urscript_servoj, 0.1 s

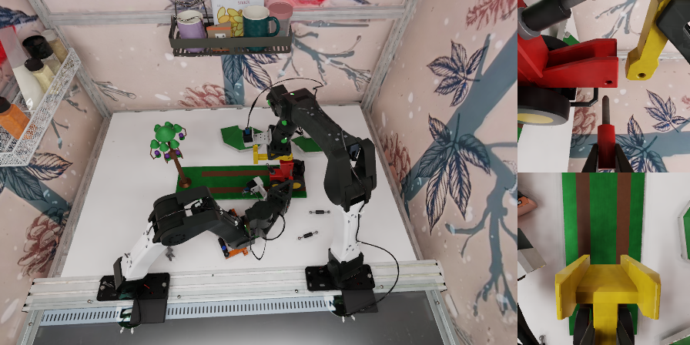R joints 22 112 104 -75 -14 -66, 357 -116 164, 2 28 -96, 100 -2 1, 16. L joints -71 130 59 71 -35 -90, 272 -173 121, 81 -58 0, 0 0 100, 13. Camera -193 -48 893, 55 -3 -83, -4 -100 0
servoj([0.3889, 1.9554, 1.8155, -1.3012, -0.2369, -1.1578]) # right
rq_move(213) # right
servoj([-1.2327, 2.2609, 1.0315, 1.2346, -0.6077, -1.5681]) # left
rq_move(219) # left

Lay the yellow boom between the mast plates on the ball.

servoj([0.3859, 1.9707, 1.8180, -1.3052, -0.2386, -1.1559]) # right
rq_move(255) # right
servoj([-1.2327, 2.2609, 1.0316, 1.2346, -0.6078, -1.5666]) # left
rq_move(255) # left
